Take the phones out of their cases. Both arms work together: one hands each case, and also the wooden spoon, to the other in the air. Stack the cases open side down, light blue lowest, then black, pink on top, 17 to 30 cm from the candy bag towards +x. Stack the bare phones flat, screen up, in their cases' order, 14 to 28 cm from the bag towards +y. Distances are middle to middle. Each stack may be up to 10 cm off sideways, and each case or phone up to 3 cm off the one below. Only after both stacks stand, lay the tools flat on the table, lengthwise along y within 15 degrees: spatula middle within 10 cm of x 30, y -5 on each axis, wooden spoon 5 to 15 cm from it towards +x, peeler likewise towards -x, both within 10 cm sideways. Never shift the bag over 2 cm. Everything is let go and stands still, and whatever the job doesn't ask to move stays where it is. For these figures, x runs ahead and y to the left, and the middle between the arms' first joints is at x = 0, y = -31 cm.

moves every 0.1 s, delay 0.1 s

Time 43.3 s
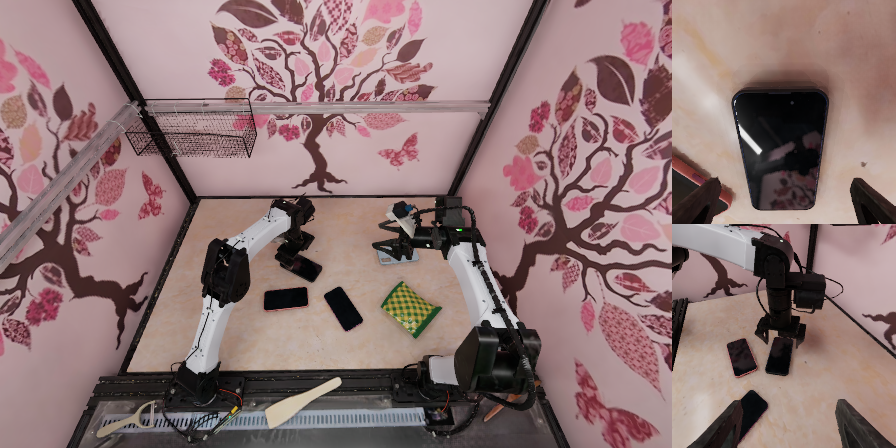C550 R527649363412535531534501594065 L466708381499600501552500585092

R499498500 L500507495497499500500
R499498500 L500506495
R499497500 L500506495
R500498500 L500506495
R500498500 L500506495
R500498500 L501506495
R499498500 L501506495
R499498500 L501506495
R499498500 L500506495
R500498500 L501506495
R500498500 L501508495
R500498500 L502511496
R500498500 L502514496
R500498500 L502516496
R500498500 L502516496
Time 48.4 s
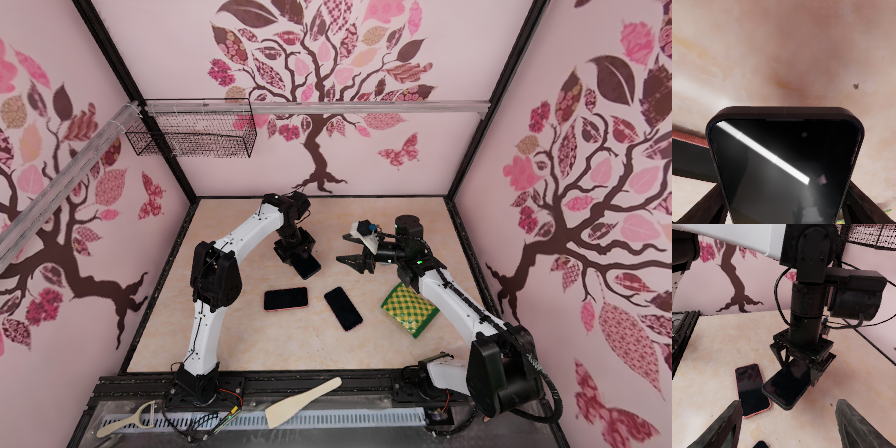C550 R501655356405520525525496597065 L470696374516599496584488553074

R470466469508503530500 L516449472516554473490
R480460461506500532500 L515449470519553472490
R488457456504499534500 L516447471522553470490
R498459465503500530500 L516447470526552469490
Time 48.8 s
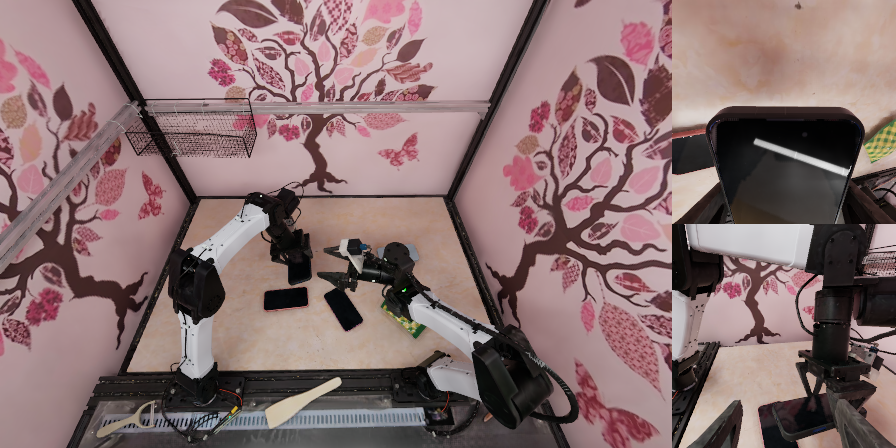C550 R489651342402498519519498598065 L472685364535593492594466507074

R504464474502501525500 L516446470529551468490
R507472490501504518500 L515447468532550468490
R507481499501505513500 L515446468534550467490
R506489504500506509500 L513446468537548466490
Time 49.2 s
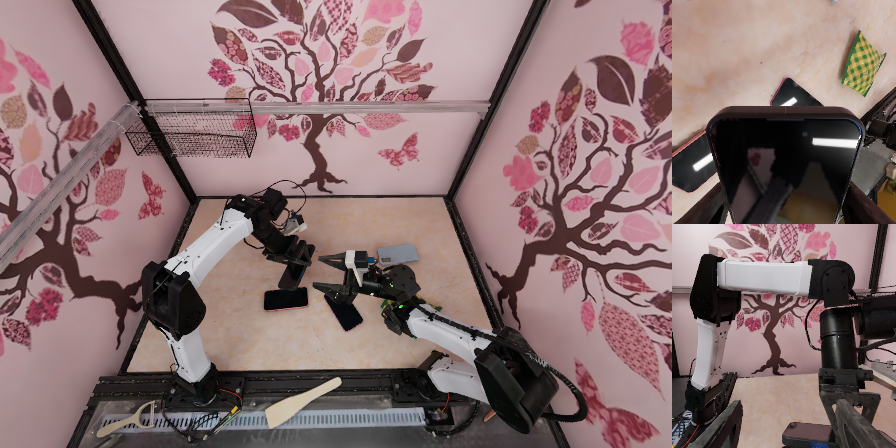C550 R488643332403479513514499599065 L473674354553584489574448457074

R505496505499506506500 L512446467539547465490
R504500506498506504500 L510446465541545464490
R504502506497506503500 L510445464543544463490
R504502506497505503500 L509447464544542463490
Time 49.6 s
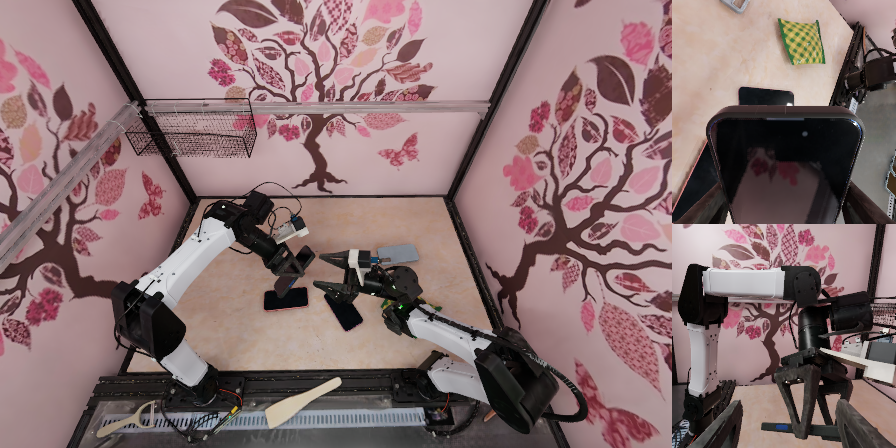C550 R489641332404475513514498599065 L474663344568572487534453418074

R504502506497505503500 L508449464545539463490
R503502506497505503500 L508456471538532468490
R503502506498505503500 L507462478531525472490
R504502506498505503500 L507470488521517478490
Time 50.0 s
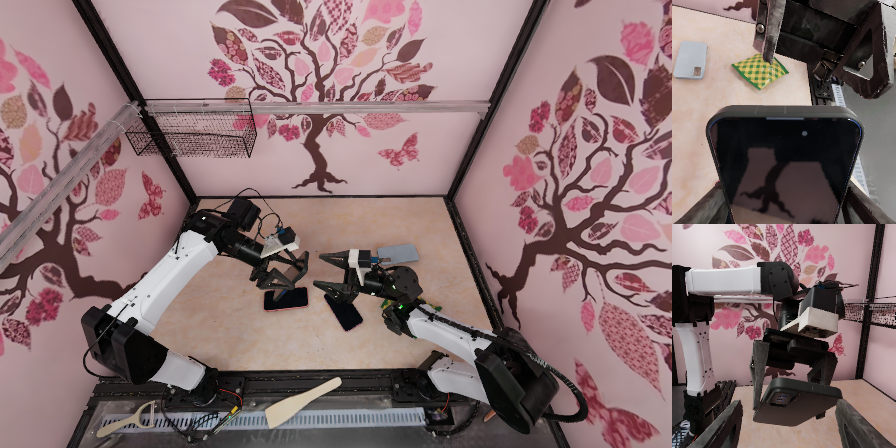C550 R489641332404475513514498599065 L474654335579559484494481402074

R504502506498505503500 L506477493514511483490
R503503506498505503500 L506480495509507486490
R503502506498505503500 L505481496507505488490
R503503506498505503500 L505481496506504489490
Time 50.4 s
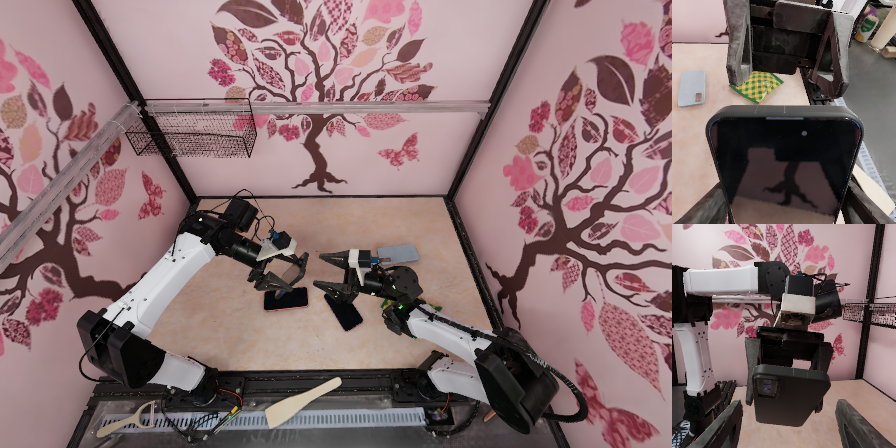C550 R489641332404475513514498599065 L474652333582555482484491402074

R503503506498505503500 L505481496506504489490
R503503506498505503500 L505481496505503489490
R503503506498506503500 L505481496505503489490
R503504506497506503500 L505481495505503489490
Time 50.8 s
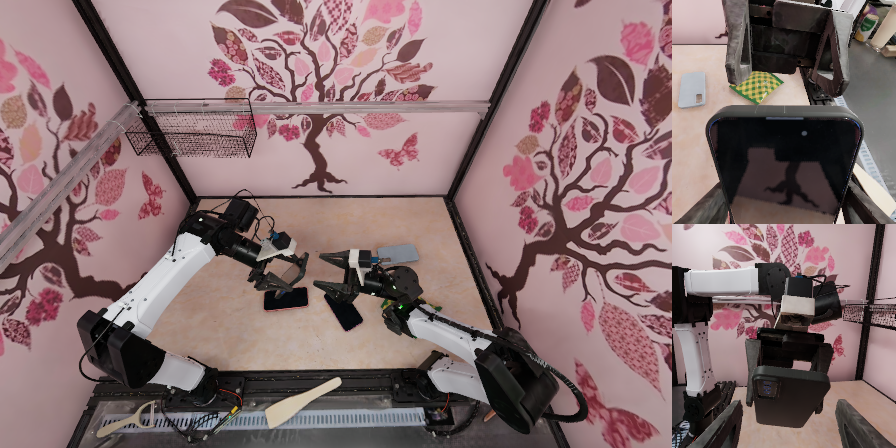C550 R489640332404474513514498599065 L474652333582555482484492402074

R503504506497505503500 L505481495505503489490
R503503507497505503500 L505481495505503489490
R504503507498505503500 L505481495504503489490
R504503507498505503500 L505481495504503489490
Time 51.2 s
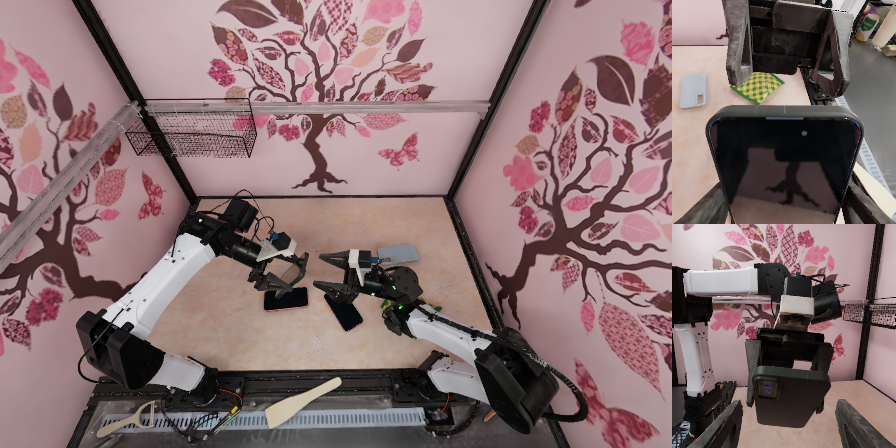C550 R489640332404474513514498599065 L474652333582554483484493402074

R503503507498505502500 L505481495504503490490
R503504507498505502500 L505481495504503490490
R503504507497505502500 L505481495504503490490
R503504507497505502500 L505480495504503489490
R503504507497505502500 L505481495504503490490
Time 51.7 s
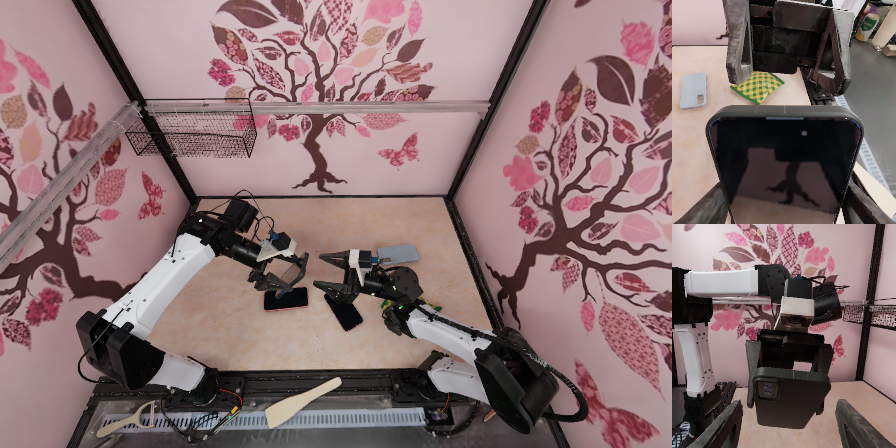C550 R489640332404474513514498599065 L474652333582554483484493402074

R503504507498505502500 L504482495503503490490
R503504507497505502500 L504485496502503492490
R503503507498505502500 L504486497502503492490
R503503506498505502500 L504487497502503492490
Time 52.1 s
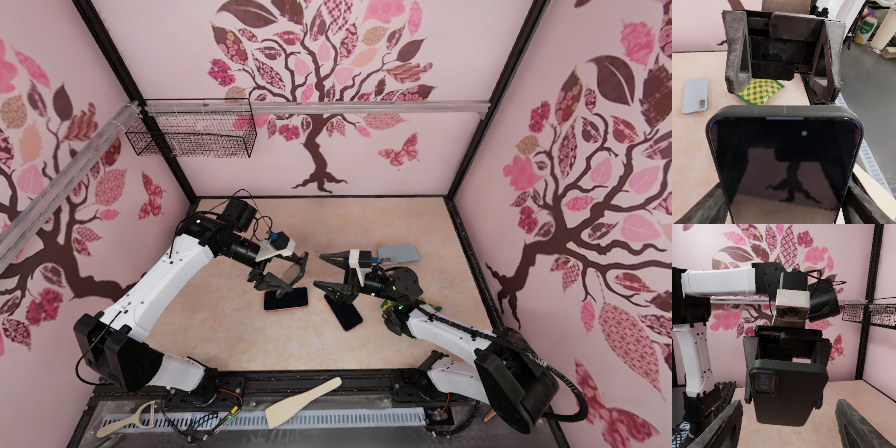C550 R489641332404474514515499599065 L475651333583553483483495402074

R503503506498505502500 L504487497502503492490
R503503506498505502500 L504487497502503492490
R503502505498504502500 L503487497502503492490
R503502505499504502500 L503487497502502492490
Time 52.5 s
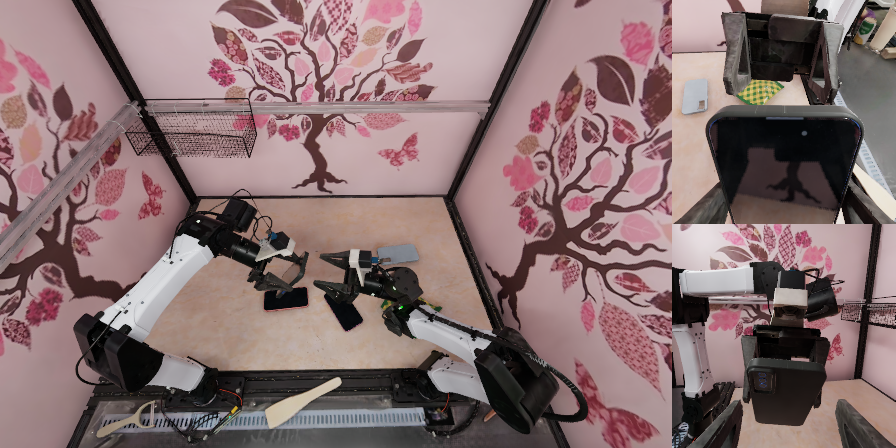C550 R489641332405474515515499599065 L475650333584552483483495402074

R503502505499504502500 L503488498502502493490
R503502505499504502500 L503490498503502494490
R502502505499504502500 L502490498502502495490
R503502505499504502500 L502490498502502495490
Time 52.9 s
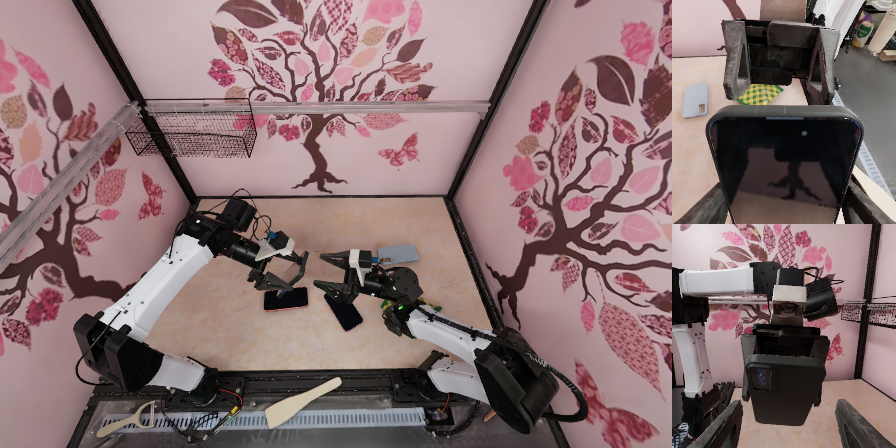C550 R489641332405474515516499599065 L475650333584551482482495402074

R502501505499504502500 L502490498502502495490
R502501504499503502500 L502490498502502495490
R501501504499503502500 L502490498502501495490
R501502504499503501500 L502491498502501495490
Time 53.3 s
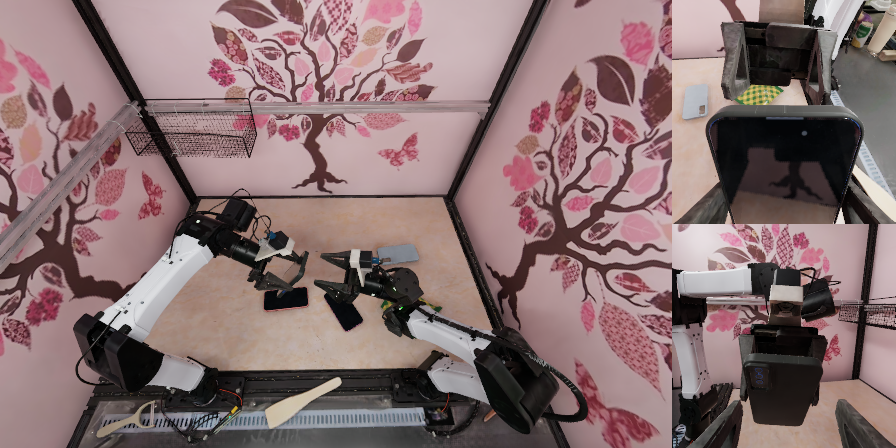C550 R489641333405473516517499599065 L475650333585550482482496402074

R501502504498503501500 L502492498502501496490
R501502504498502501500 L502492498501501496490
R501503503498502501500 L501493498501501496490
R501503503 L501493498501501496490
R499502504 L501496499501500498490
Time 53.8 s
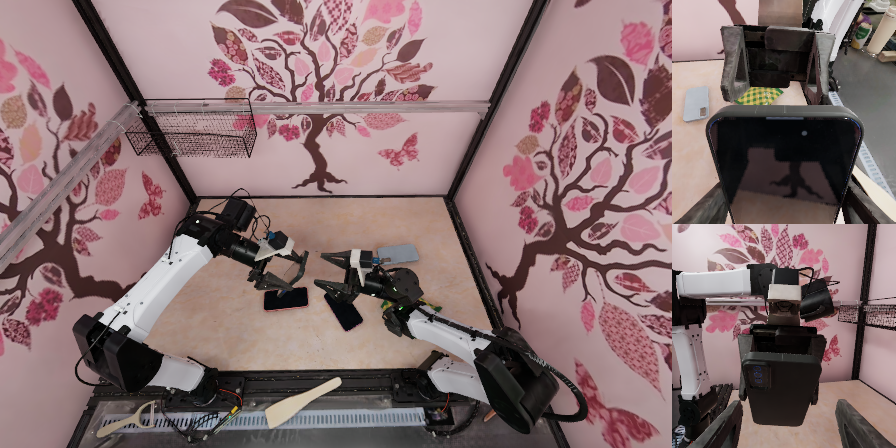C550 R489641333405473516517499599065 L475649333585550482481496402074

R498501505499502501500 L501499500500500499490
R493498508498502502500
R488495510498502504500
R483489512498502505500
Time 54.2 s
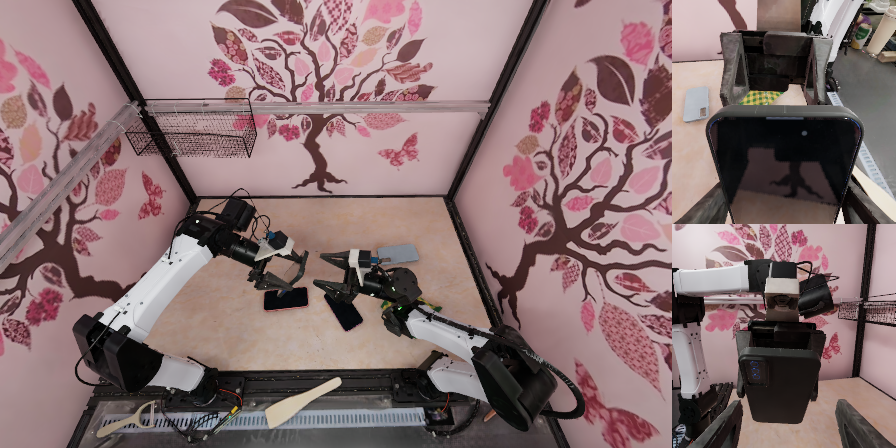C550 R488642333405474516517501599065 L475649333585549482481496402074

R482483513500502507500
R483481511501503507500
R484483510500503506500
R490486507500503505500
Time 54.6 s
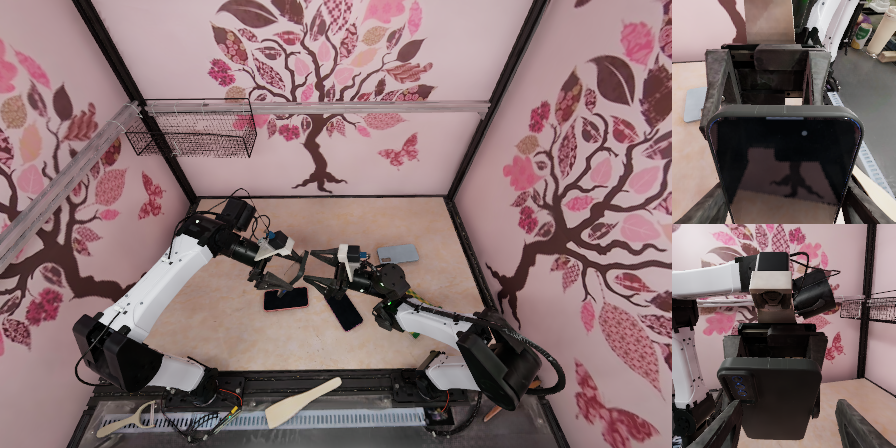C550 R482642336405473516516504599065 L475649333585549482481497402074

R491487507500503503500
R491490507500502502500
R490491506 L500498498
R489494507
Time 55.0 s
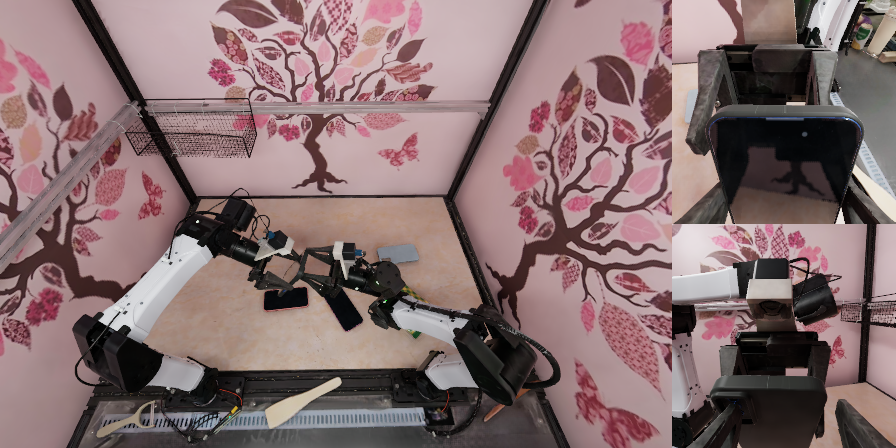C550 R480640337406472516516504599065 L475649333585549483482497402074

R488495506
R487496506499502500500 L501501498
R488496505 L502501498
R489496505 L502501498
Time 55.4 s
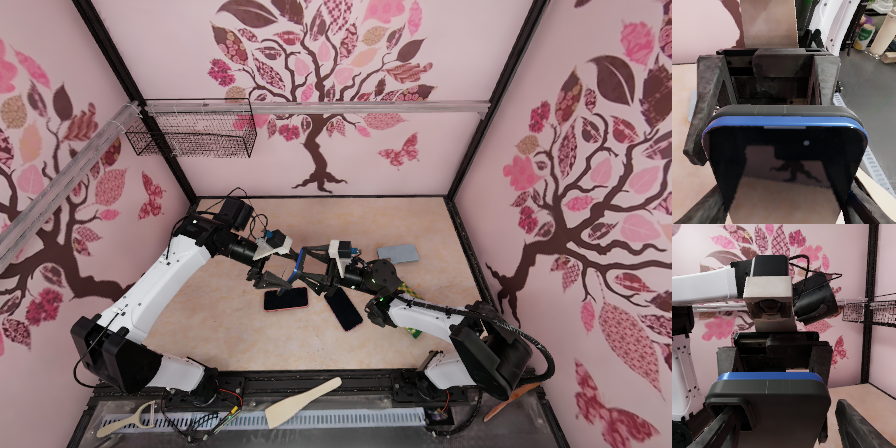C550 R477639337405472516515505599065 L475648333586549484483498402074

R493497506500503500500
R495497506500503500500
R496497506500503500500
R497496505501503501500
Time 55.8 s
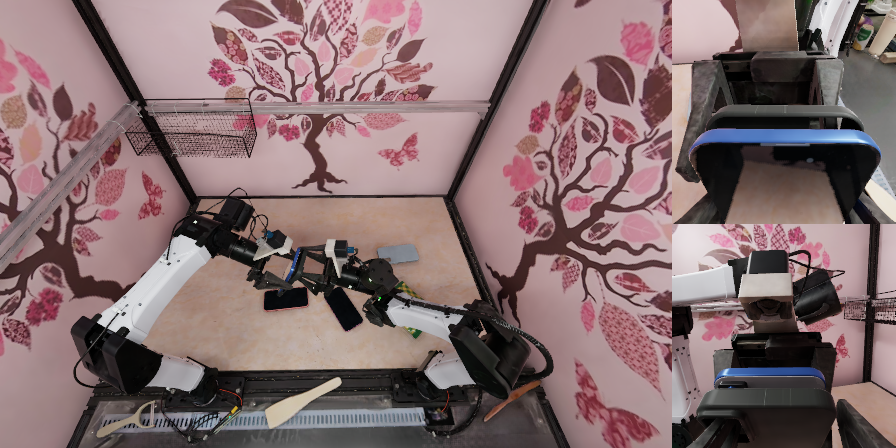C550 R476639337405473516515506599065 L475648333586549483482497402074

R497496505501503501500
R497496505501503501500
R497496505501503501500
R497496505501503501500
R497496505501503501500
R498496505
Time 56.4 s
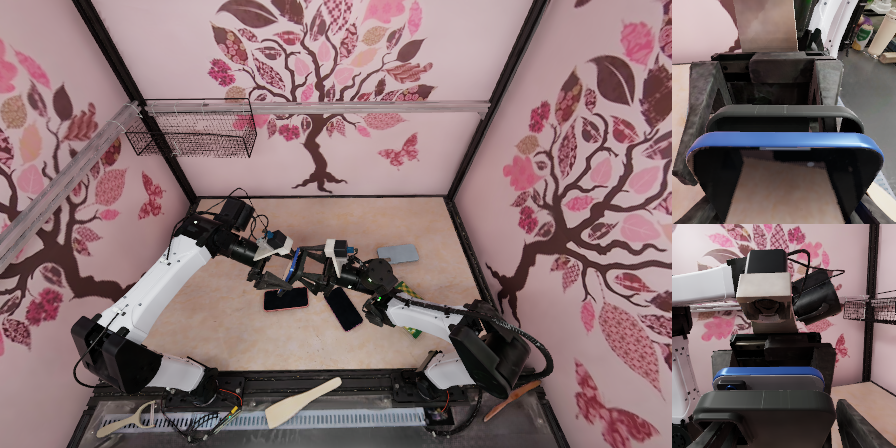C550 R475639337405473516515506599065 L475648333586549483482497402074

R499499504
R499500503
hold
hold
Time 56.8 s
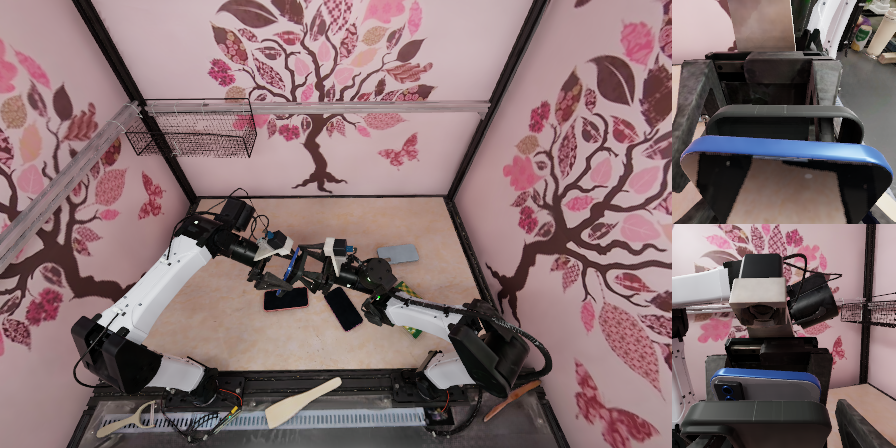C550 R475638338406472518517506598065 L475648333586549483482497402074

hold
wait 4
R500500500500500500460
R500500500500500500460
R501500502500501500460
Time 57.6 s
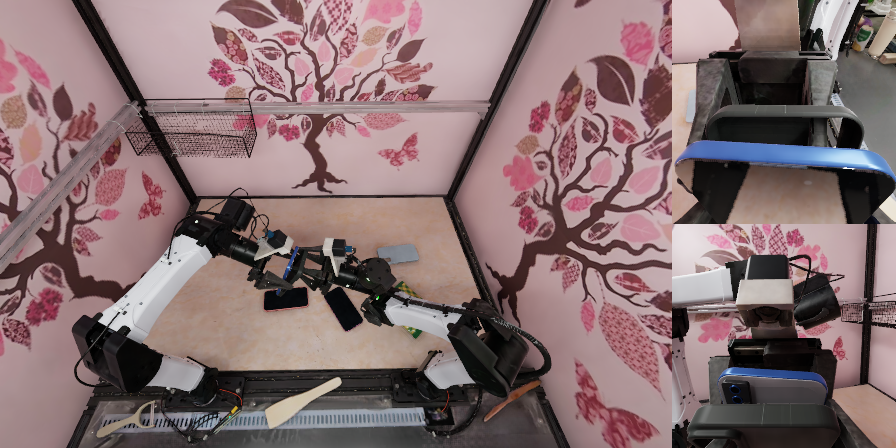C550 R474638338406472517516505598049 L475649333586549483482497402074

R501500502500501500460
R501500502500501500460
R501500502
R501500502
L500500499500500501514
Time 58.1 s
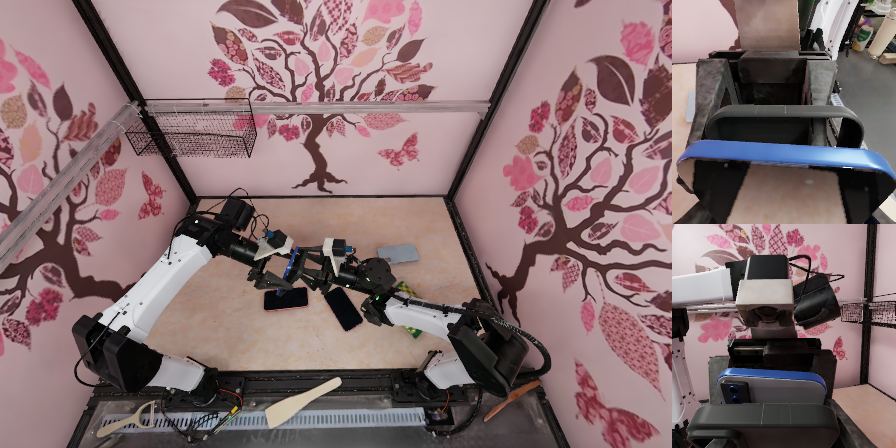C550 R474638338406472517516505598049 L475649333586549483482497402074

L500500499500500500514
L500500499500500501512
R502495498
R502493497501499502490
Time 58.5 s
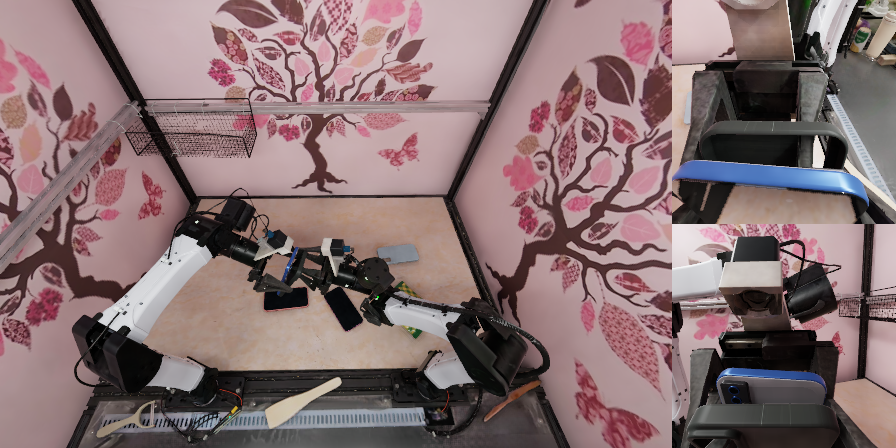C550 R474640339405474519518507598049 L475648333586548482482496402087

R502493497
R502493497501499502490 L496501502501500501500
R502493497502499502490 L493501504500501501500
R502493496502499502490 L490502505
R502493496502499502490 L489502504499502501500
R502493496502499503490 L489503505
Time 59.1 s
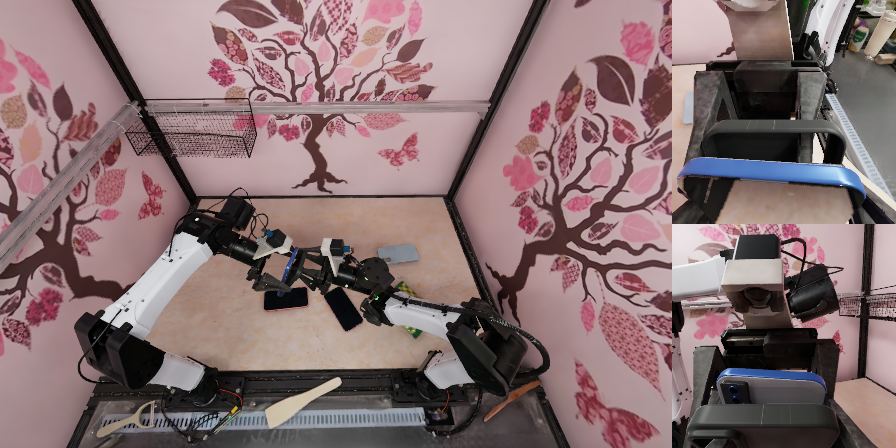C550 R474641339405475519518507598049 L474648333586548481480496402087

R503491496502499503490 L491503504
R503491496502499503490 L492503503500502501500
R503491496503499503490 L492503503
R502491495503499503490 L494502504
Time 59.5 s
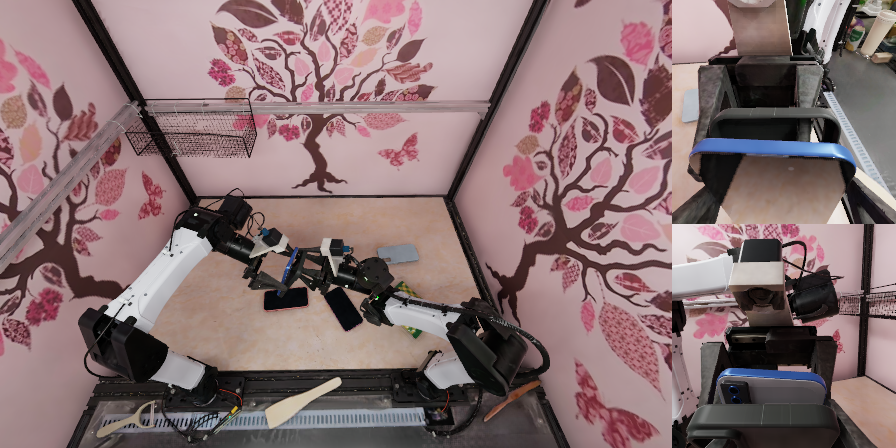C550 R474641339405475519518507598049 L472648334585548479479496402087

R502491495503499503490 L495503503
R503491496503499503490 L497503502
R503491496502499503490 L497503503
R503491496502499503490 L497503503
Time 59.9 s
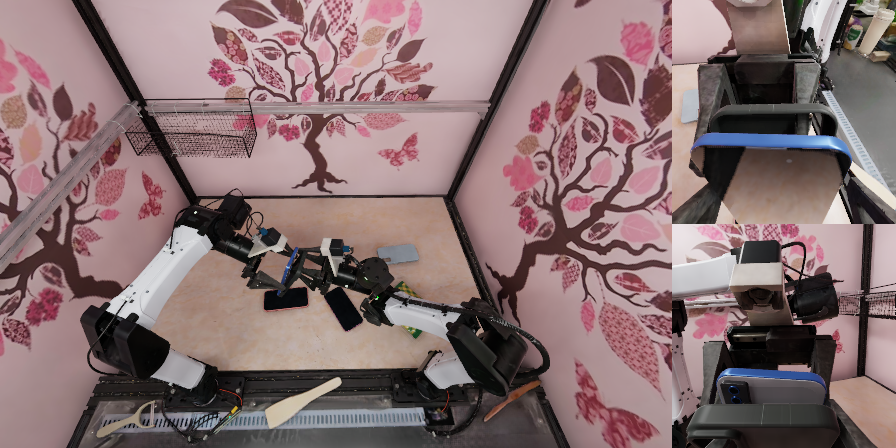C550 R474641339405475520518507598049 L472648334585548478478496403087

R503491495503498503490 L497503503
R503490495503498503490 L497503503
R502490495503498503490 L497503503
R502490495503498503490 L497503503
R503490495503498503490 L498502503
R503490495503498503490 L498502502
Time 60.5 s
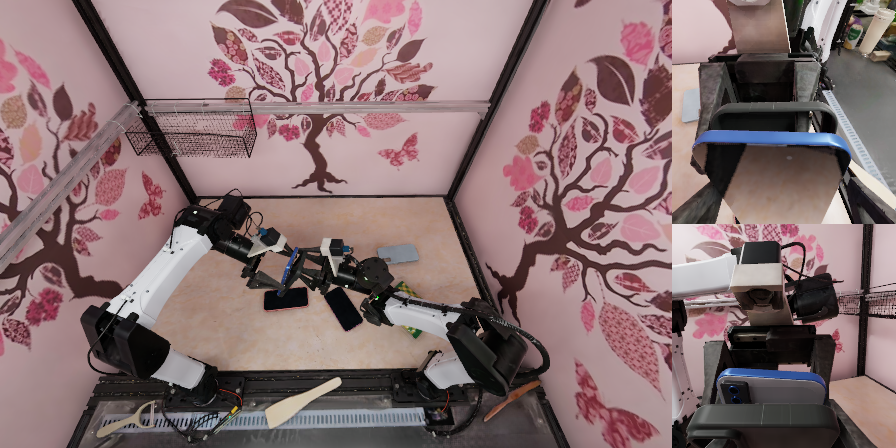C550 R474641339405476520518507598049 L471648334585548479478496403087

R502490495503498503490 L499501502
R502490495503498503490
R502490495503498503490
R503490495503498503490
